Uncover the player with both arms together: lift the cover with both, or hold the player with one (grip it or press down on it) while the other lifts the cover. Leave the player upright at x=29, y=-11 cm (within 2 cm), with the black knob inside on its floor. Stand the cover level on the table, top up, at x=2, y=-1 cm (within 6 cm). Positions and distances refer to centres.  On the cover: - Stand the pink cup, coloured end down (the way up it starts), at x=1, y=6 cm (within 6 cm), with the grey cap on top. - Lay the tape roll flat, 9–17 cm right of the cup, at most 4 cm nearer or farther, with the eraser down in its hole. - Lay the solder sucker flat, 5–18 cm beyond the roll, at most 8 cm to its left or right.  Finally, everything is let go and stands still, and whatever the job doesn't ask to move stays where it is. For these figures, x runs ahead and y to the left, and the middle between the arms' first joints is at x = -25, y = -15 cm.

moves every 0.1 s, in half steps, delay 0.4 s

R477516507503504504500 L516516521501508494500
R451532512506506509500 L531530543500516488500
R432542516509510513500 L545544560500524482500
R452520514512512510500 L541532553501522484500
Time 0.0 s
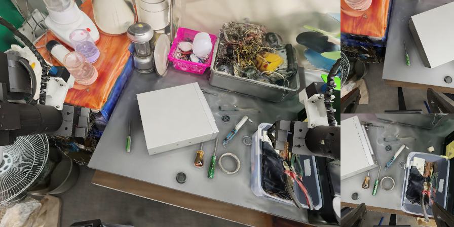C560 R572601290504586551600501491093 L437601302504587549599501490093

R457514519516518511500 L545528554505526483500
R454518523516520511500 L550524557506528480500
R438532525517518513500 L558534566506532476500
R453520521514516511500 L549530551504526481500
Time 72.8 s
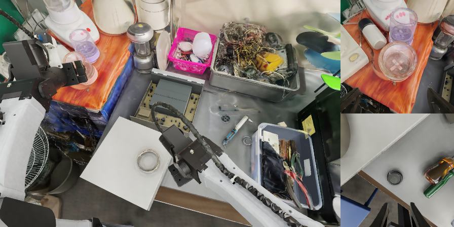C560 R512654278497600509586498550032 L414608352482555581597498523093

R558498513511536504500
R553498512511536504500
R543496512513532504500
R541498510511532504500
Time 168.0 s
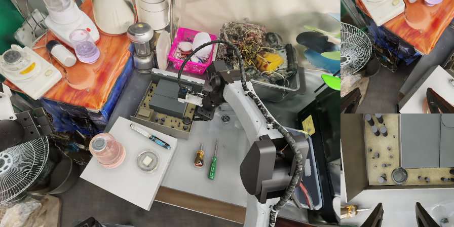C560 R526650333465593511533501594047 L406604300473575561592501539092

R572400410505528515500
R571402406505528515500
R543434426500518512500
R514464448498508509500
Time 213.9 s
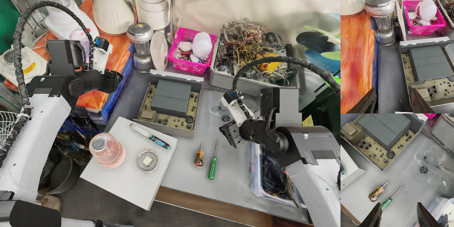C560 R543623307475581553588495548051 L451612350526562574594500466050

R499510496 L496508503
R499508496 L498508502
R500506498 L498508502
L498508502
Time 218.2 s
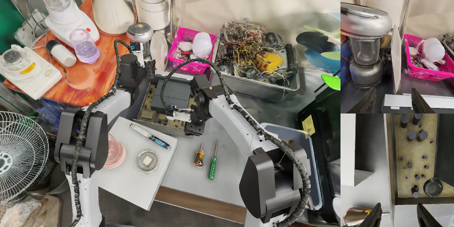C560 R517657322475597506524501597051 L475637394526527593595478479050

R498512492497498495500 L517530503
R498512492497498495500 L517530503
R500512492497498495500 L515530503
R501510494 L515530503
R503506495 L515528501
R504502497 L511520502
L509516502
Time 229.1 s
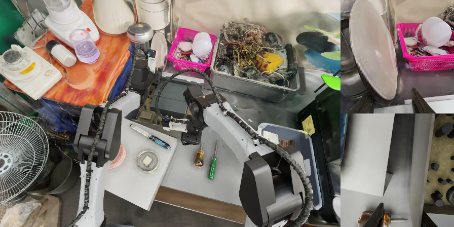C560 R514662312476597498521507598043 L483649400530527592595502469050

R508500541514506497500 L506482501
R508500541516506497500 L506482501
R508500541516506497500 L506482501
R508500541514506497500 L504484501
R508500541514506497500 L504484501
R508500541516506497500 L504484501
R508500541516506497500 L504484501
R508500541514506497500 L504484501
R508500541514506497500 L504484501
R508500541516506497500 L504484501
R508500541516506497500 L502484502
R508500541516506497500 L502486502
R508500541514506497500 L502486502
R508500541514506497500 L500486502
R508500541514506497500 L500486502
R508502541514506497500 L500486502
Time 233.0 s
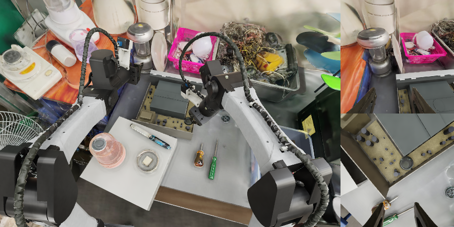C560 R524642325480596517577505563043 L465616371530532590595501468050

R543480565523538493500 L453510446473502509500
R546478566524542495500 L454508444471504510500
R547474570524546495500 L444506434467502511500
R541480565521538494500 L453510448473502507500
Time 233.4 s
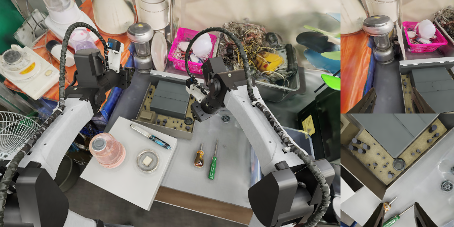C560 R526641328483596522585504552043 L457616363528544585595501468050

R543482565521538494500 L454510444471502508500
R545490562519542492500 L455514438469504508500
R550492566517546495500 L444508432465504509500
R545496562517538493500 L456512443471504508500
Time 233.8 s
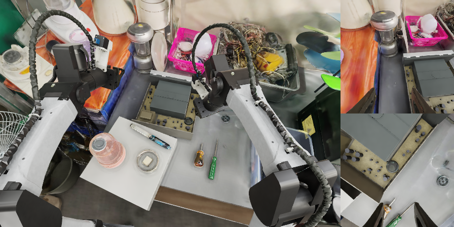C560 R529638330486595526592503539043 L450610356526551582595502469050

R550500566517544495500 L476522460476504505500
R552510569515552495500 L495542473478506502500
R556512577516560499500 L498546482480504500500
R557512582519566502500 L500540488484504501500
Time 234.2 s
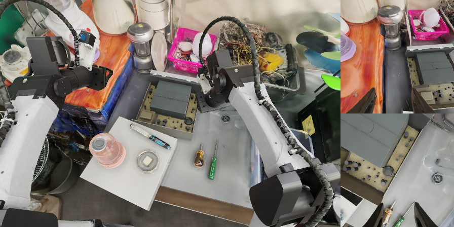C560 R530635333488594532596503527043 L443605349524557579595503469050

R555514583519566504500 L498536492486504501500
R553516583522566508500 L497534495488504500500
R550522586522566510500 L497532495488504500500
R548526586523566514500 L497532496490502500500
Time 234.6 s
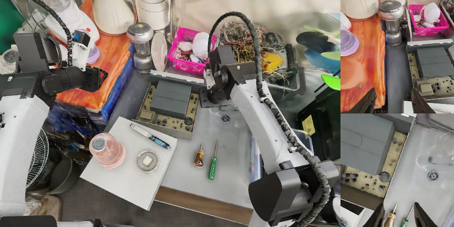C560 R533634336492594534600505508043 L441604346524561576595502469050

R546532589524566516500 L495532497490502500500
R546536589525564515500 L495532497490502500500
R546538587526564517500 L495532497490502500500
R545544583524564518500 L495532497490502500500
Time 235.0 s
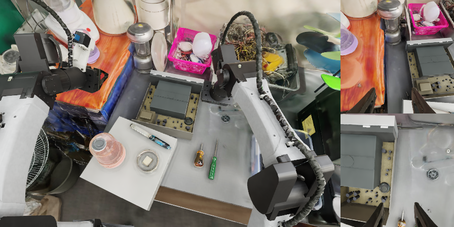C560 R536635341495592538598512483043 L442605346524561575595502468050

R545544585524564518500 L495532497490502500500
R545544585524564518500 L495532497490502500500
R547544582524564518500 L495530497490500500500
R549544582524564518500 L496528499490500500500
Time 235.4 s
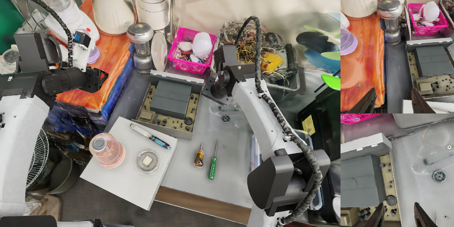C560 R538638347495590544588524460043 L442605345524561575595502468050

R551544582524566518500 L498528498490500500500
R553544581524566518500 L496526501492500500500
R552544579524566518500 L496524503492500500500
R554544577524566518500 L496524503494500499500
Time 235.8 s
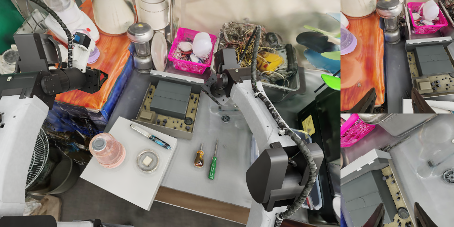C560 R539643353496587549572536441043 L441605345525562575594502467050

R556544577524566518500 L496524503494500499500
R556546575524568518500 L496524503494500499500
R556552577524566520500 L496524503494500499500
R554554579526566519500 L496524503494500501500
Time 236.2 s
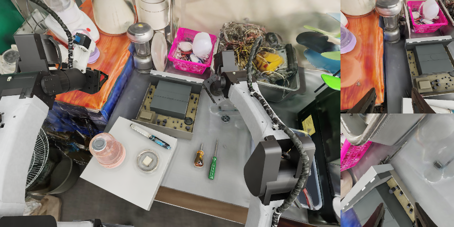C560 R541647360497585553551547428043 L442606345525563574594502467050

R552556579526562519500 L496524503494500501500
R552552575526558517500 L498520502494500499500
R548544570525552513500 L498518502
R548532566527546511500 L498516502
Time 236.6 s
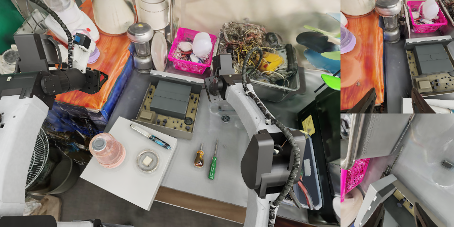C560 R542653366500583556525554420043 L441606345525563574594502467051

R547524562526540507500 L498516502
R548518558525534503500 L498514502
R549520553522532500500 L498514502
R549524550520530500500 L498514502
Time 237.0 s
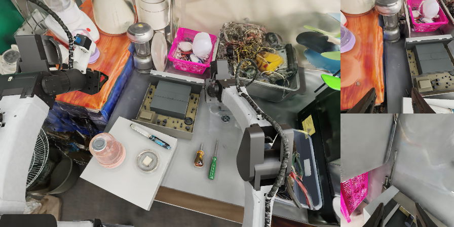C560 R543661371502581558502558419043 L441607345525563573594501466051

R546526548518530498500 L498514502
R546526548518530498500 L498514502
R548520546518526497500 L498512500
R547512542517524495500 L500508500
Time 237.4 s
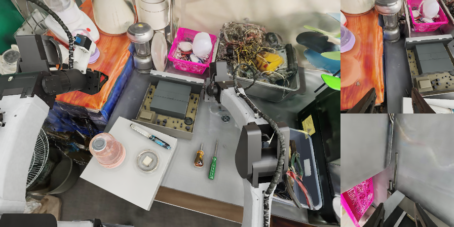C560 R543663374502579561491561422043 L441607345525563573594501466051

R547504540517520493500
R546504538516520491500
R546504538516518491500
R546506536516518491500
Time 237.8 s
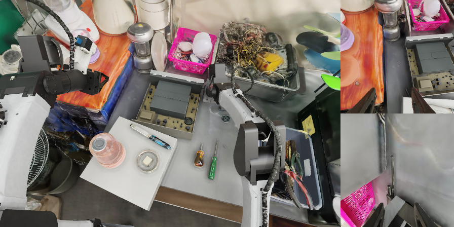C560 R543666375503579562485561422043 L441608345525564572594501466051

R546506536516518489500
R545508534514518489500
R545508534514518489500
R545508534514518489500
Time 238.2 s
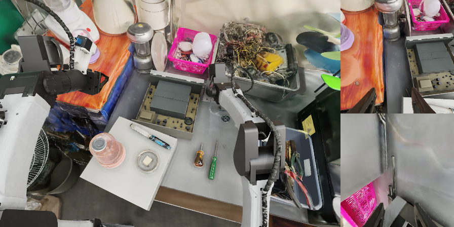C560 R543665376503578562483562423043 L441608345525564572594501466051

R545508534514516489500
R543508534514516489500
R543508534514516489500
R543508534514516489500
R545508534514516489500
R545508534514516489500
R540506529513516491500
R534500528513514491500
R532498526513514491500
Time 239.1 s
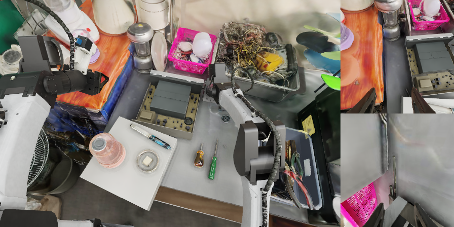C560 R544665376503578563483562424043 L441608345525565572594500466051

R532498526513512491500
R530500527513512491500
R530500527513512493500
R530502527513512493500
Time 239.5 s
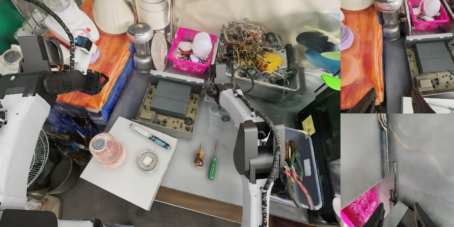C560 R545666377505578563482563424043 L441608345525565572594500466051

R530500527513512493500
R529502525513512491500
R529502525511512492500
R529502525511512492500
R531502524511512492494 L518514519505496495500
R531504522511512492494 L536526540510494490500
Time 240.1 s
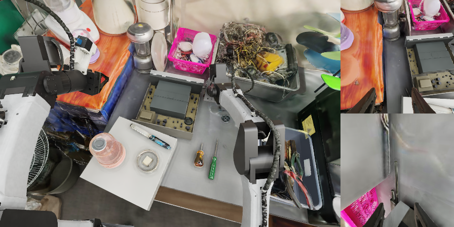C560 R545666377505577563482563425043 L441608345525565572594500466051

R531506520511512492488 L548534558515492485500
R531506520511512492488 L537512552518494488500
R531506520511512492488 L532502561524490487500
R531506520511512492488 L534500567528488486500
R531506520511512492488 L547508574529488484500
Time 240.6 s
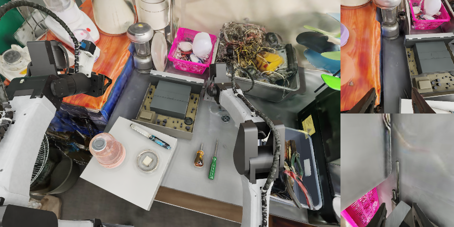C560 R545666378505577564482564425036 L444614347527565572594497467051

R528508517509510494489 L538504560524490487500
R520512518505508495491 L535500562524488485500
R512512520504506497494 L534494567527486484500
R507510523 L545502575531486482500
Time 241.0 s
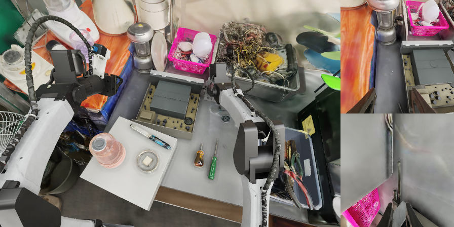C560 R546665378506576565482565426018 L451620353529559576595493469051

R504498520 L538502556524490485500
R504492520 L536500558524490485500
R504492522 L535492564527488484500
R505496526 L545498573531486482500
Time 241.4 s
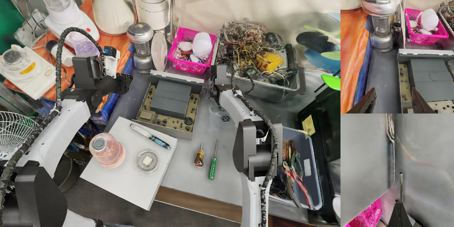C560 R549668380510575566481566428002 L457625361530552580595488472051

R505500515 L538496556526490485500
R505506513 L534494557524490485500
R505506517 L529488564526488485500
R504504522 L527486564526490487500
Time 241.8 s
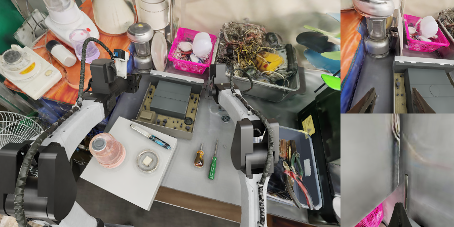C560 R549668384511573567481568429001 L464632369531544584595484474051

R504502511 L532488569522492489500
R504494509 L528476572523494491500
R505486507 L524466579523494491500
R504486507 L519472576519494494500
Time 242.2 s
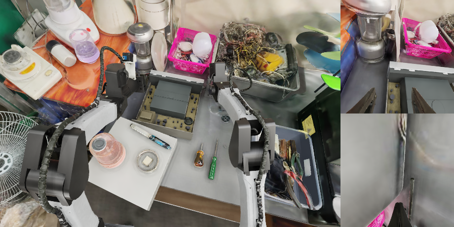C560 R549670386511574567481567429001 L470639376531539587595479476051

R504486507 L518482568515494495500
R504486507 L518486560512496498500
R504488507 L516486550512496498500
R504486507 L511480535510496498500
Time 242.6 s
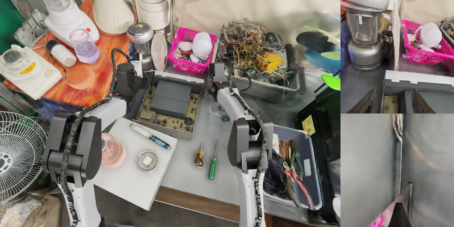C560 R549672386511575566481566428001 L475643385531534589594477476051

R504488507 L510480529508496498500
R504488507 L510482529508496498500
R504488507 L510484531508498498500
R504488507 L509490527506498499500
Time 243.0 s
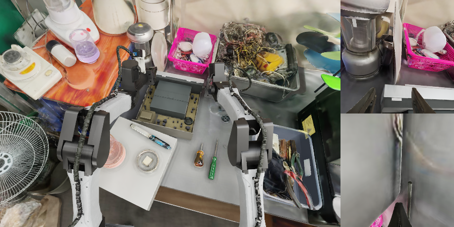C560 R549672386511575566481566428001 L477645393530532590594477476051

R504488507 L509492525
R504488507 L509488525
R504490507 L511486524506498499500
R504490507 L510484518506498499500
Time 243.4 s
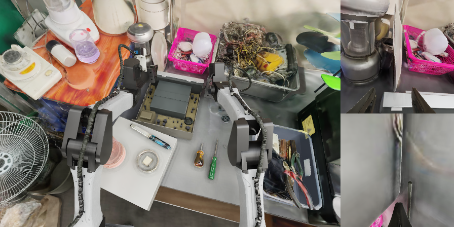C560 R549672386511575566481566428001 L477646396530530590594477476051

R504490507 L509484515506498499500
R502490508 L506482511506498499500
R502490508 L506480511506498499500
R504490507 L504480511506498499500
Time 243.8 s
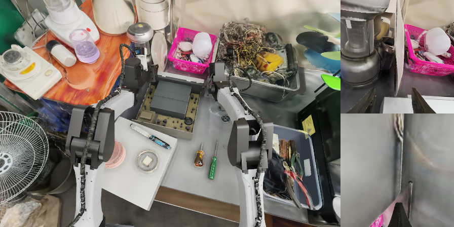C560 R549671386511575565481566428001 L478647398530531590594477476051

R504490507 L506478511506498499500
R504490507 L506478511506498499500
R504490507 L506478511506498499500
R504490507 L504478511506498499500
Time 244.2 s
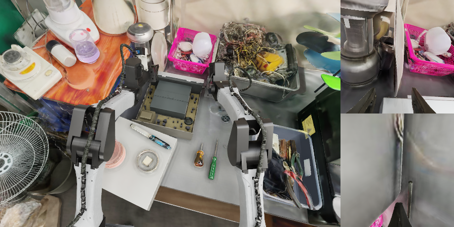C560 R549671386511575565481566427001 L478647398530531590594477476051

R504490507 L506478511508498498500
R504490507 L506478511508498498500
R504492507 L506478511508498498500
R504490507 L504478511508498498500
R504490507 L504478511508498498500
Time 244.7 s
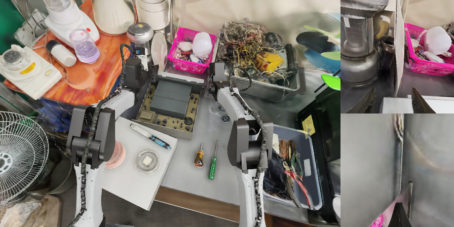C560 R549671386511575565481566427001 L478648398530531590594477476051

R504490507 L506478511508498498500
R504490507 L506478511508498498500
R504490507 L504478511508498498500
R504490507 L504478511508498498500
R504490507 L506478511508498498500
R502492508 L504476511508498498500
R502490508 L504478511508498498500
R501492506 L506478511508498498500
R501492506 L506478511508498498500
R501492506 L504478511508498498500
R501492506 L506478511508498498500
R499498504 L507476515508498498500
R496504503 L507476517508498498500
R492512500 L508476519508498498500
R489518498 L510478518506498499500
R487522494 L509482515506498499500
R482520491 L507482513506498499500
R482518489 L506484511
R481516487 L506482511506496499500
R481518485 L506484509506496499500
